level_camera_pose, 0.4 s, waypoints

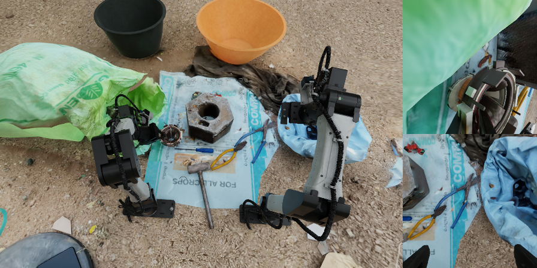R 334 593 413, 4 88 46, 100 -1 -6, 94. L -158 838 468, 59 74 31, 77 -64 8, 18. Camera 894, 2 87 50, 100 -2 0
R584648353504588546600499494094 L461710367559574531577436508018

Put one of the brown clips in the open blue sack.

R584648353504588546600499494090 L461709367560574531576435508010
